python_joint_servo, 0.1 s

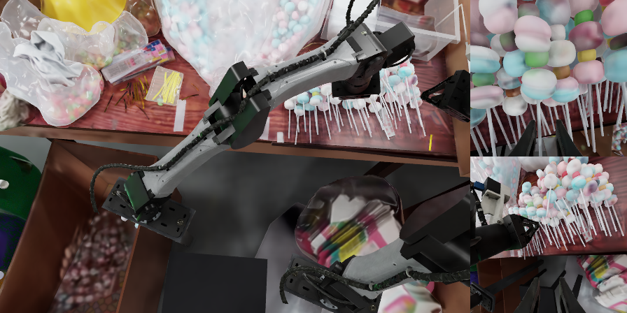R joints -15 104 105 -77 -32 -16, 391 -244 241, 34 46 -82, 16 -89 -43, 22. L joints -40 144 141 -68 -5 -61, 441 -117 99, 31 -14 -94, 34 -91 24, 21. Camera -65 -25 814, 32 14 -94, 40 -92 0
right.servo_j([-0.269, 1.815, 1.840, -1.349, -0.562, -0.273])
right.gripper.move(0.022)
left.servo_j([-0.691, 2.517, 2.459, -1.178, -0.090, -1.063])
left.gripper.move(0.021)

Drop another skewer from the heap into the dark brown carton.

left.servo_j([-0.684, 2.532, 2.443, -1.155, -0.091, -1.062])
left.gripper.move(0.022)
